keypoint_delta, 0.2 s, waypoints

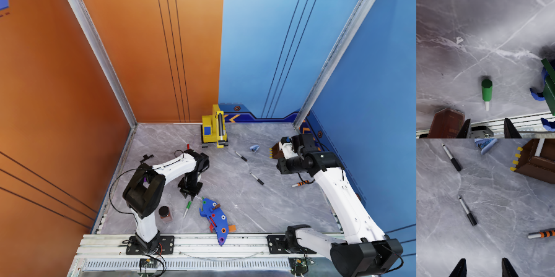R 327 655 397, -6 88 47, 99 0 14, 34. L -92 811 317, -11 95 -30, 94 0 -34, 33. Camera 874, 0 76 65, 100 0 0

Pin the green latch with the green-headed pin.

R500500500495500499504500501 L501505500507501502498501504
